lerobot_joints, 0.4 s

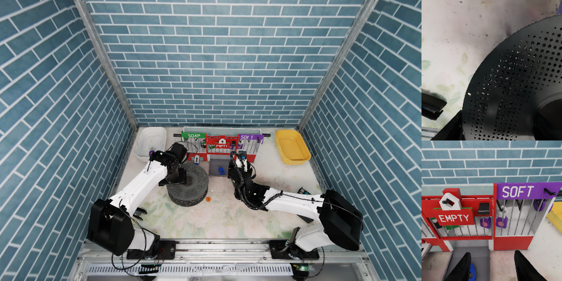R joints 54 85 44 20 55 17, 333 -74 209, 98 -4 -21, -4 -100 0, 50. L joints -22 81 66 -66 -8 -28, 256 223 141, 19 7 -98, 12 -99 -4, 75. Camera -126 60 893, 64 -1 -77, 0 -100 1
{"right_j1.pos": 54.2, "right_j2.pos": 85.0, "right_j3.pos": 44.0, "right_j4.pos": 20.0, "right_j5.pos": 54.8, "right_j6.pos": 17.0, "right_grip.pos": 53, "left_j1.pos": -22.0, "left_j2.pos": 81.3, "left_j3.pos": 66.2, "left_j4.pos": -66.1, "left_j5.pos": -7.7, "left_j6.pos": -28.3, "left_grip.pos": 80}

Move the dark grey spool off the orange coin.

{"right_j1.pos": 59.1, "right_j2.pos": 92.6, "right_j3.pos": 55.7, "right_j4.pos": 18.8, "right_j5.pos": 60.8, "right_j6.pos": 16.3, "right_grip.pos": 54, "left_j1.pos": -16.0, "left_j2.pos": 78.0, "left_j3.pos": 67.1, "left_j4.pos": -68.2, "left_j5.pos": -8.0, "left_j6.pos": -34.2, "left_grip.pos": 37}
